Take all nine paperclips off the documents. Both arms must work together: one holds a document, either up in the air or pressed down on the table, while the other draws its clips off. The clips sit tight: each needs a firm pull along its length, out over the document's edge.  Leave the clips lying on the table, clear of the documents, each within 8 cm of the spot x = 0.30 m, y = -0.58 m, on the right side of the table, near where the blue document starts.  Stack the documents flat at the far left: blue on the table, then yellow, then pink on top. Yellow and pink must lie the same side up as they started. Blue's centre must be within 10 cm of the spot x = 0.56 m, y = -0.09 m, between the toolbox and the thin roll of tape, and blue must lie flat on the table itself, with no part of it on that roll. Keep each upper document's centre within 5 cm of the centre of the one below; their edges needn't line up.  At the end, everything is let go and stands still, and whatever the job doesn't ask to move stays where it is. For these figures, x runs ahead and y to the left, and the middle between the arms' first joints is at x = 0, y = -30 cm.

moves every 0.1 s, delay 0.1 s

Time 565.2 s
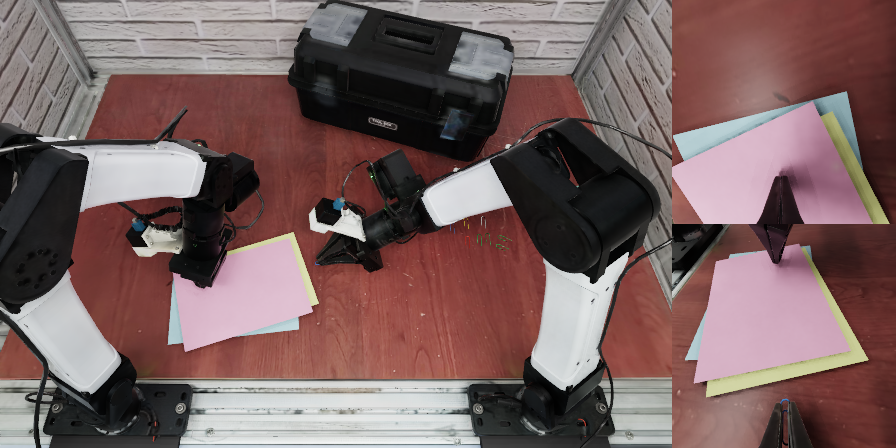C558 R491669339416552482484507598007 L443674327476595479517526595000

R492487499503496507495 L500490502
R497496496500498503495 L500490502
R498499497 L500490502
L500491502
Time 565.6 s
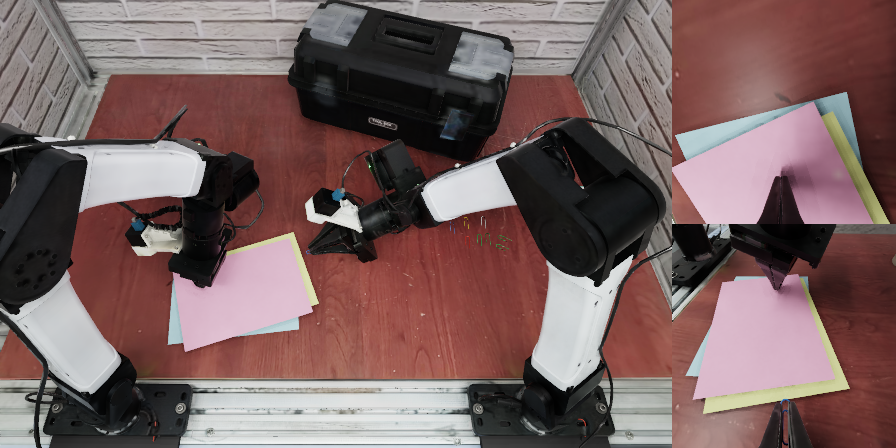C558 R489667339414548481481504598007 L442673327476595479517525595000

R501502499 L500494501
R502502499 L499498500
R502502499
R501502499
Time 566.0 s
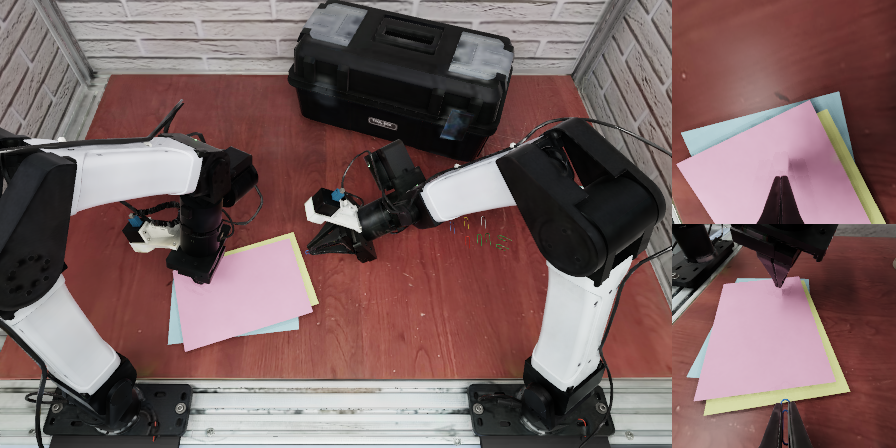C558 R489667339414548481480504598007 L442672328475595480517524595000

R502502499
R502503499
R501502499
R501502500
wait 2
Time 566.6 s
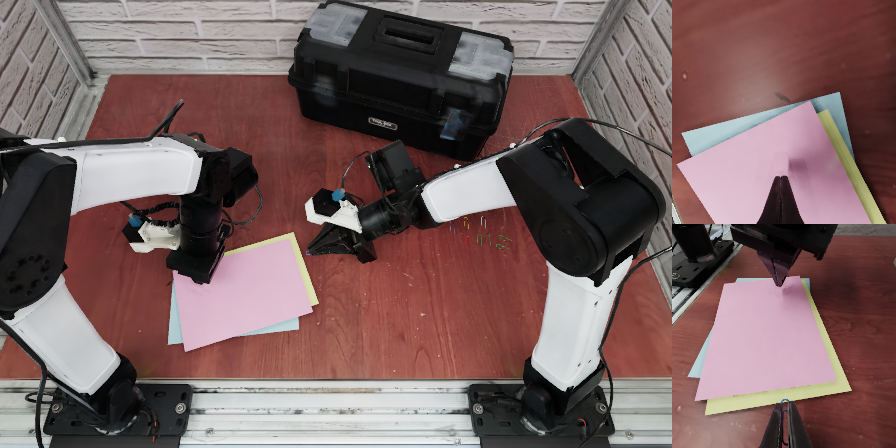C558 R489667339414548481481505598007 L442672328475595480517524595000

R514502507500503499495 L504494495500501499514
R527502514500506498495 L507488490500503498506
R538502519500508498495 L509482486499504497500
R544501522501510498495 L510485485497508495504
R545502518501509498495 L509491485495511494509
